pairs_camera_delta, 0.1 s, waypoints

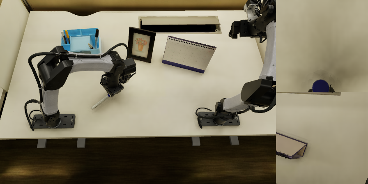R 436 -244 865, -1 -4 100, 100 -4 1, 92. L -137 8 1037, -17 55 82, 67 67 -31, 15. Camera 972, 1 -42 -91

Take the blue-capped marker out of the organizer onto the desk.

R: position x=+0 y=+0 z=+0 | L: position x=-10 y=+18 z=+15 rotation rx=-2.0 ry=-1.2 rz=+1.8 grip=-4
